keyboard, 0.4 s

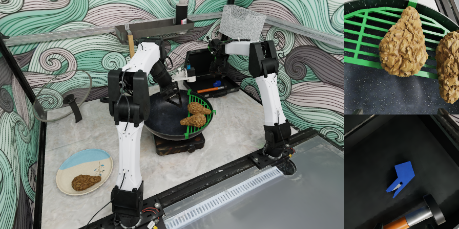R 274 562 1030, 16 87 46, 96 -3 -28, 36. L 22 452 631, 53 85 -6, 9 -12 -99, 66. Camera 665, 0 64 77, 100 1 0

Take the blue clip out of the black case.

R> a16 f14 w4 i6 e14 l3 L> a41 f1 s6 k6 q15 j5 x1
